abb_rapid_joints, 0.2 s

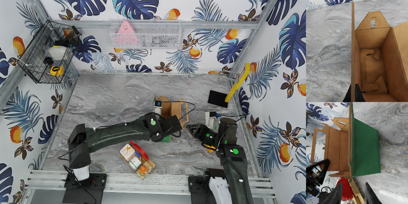R joints -3 36 33 -38 -42 36, 213 -203 199, 59 63 -50, -2 -61 -79, 35. L joints -68 108 95 -62 -44 -57, 258 -26 192, 71 9 -70, -2 -99 -16, 2. Camera -116 -43 903, 56 3 -83, 3 -100 -1
T_ROB_R: MoveAbsJ [-3.3,36.1,33.1,-38.0,-41.8,35.5], vmax, fine, tool0;
T_ROB_R: g_MoveTo 34.8;
T_ROB_L: MoveAbsJ [-68.1,107.8,94.6,-62.3,-44.1,-57.4], vmax, fine, tool0;
T_ROB_L: g_MoveTo 2.4;

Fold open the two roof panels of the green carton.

T_ROB_R: g_MoveTo 35.8;
T_ROB_L: MoveAbsJ [-68.0,107.2,92.6,-60.2,-43.1,-56.9], vmax, fine, tool0;
T_ROB_L: g_MoveTo 0.0;
